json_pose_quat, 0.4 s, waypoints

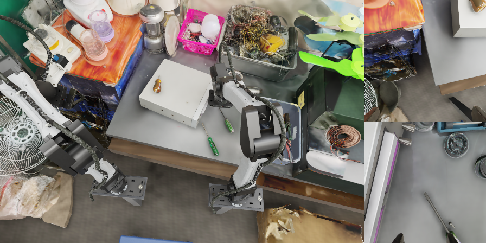R 380 -152 84, 33 -10 -94, -7 -99 8, 42. L 236 387 282, 53 -21 -82, -34 -94 2, 92. Camera -156 -18 884, 47 3 -88, 9 -100 2
{"right": {"position": [0.380, -0.152, 0.084], "rotation": [0.047, 0.984, -0.026, 0.169], "gripper": 0.042}, "left": {"position": [0.236, 0.387, 0.282], "rotation": [0.061, 0.941, -0.162, 0.292], "gripper": 0.092}}

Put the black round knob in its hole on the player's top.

{"right": {"position": [0.430, -0.252, 0.064], "rotation": [0.095, 0.912, -0.277, 0.286], "gripper": 0.053}, "left": {"gripper": 0.093}}
